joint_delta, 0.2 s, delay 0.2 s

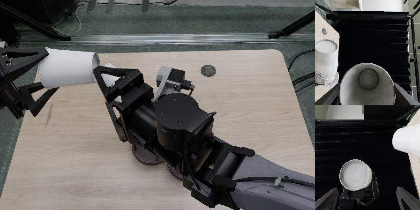R joints 54 93 65 26 9 89, 322 100 299, 71 71 -5, -3 -4 -100, 91. L joints 8 73 48 27 64 -92, 357 210 315, 56 -83 -1, 1 0 100, 75. Camera 5 -3 718, 56 3 -83, 1 -100 -3

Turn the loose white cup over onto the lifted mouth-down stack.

R500487499507500500501 L500500500500500500498
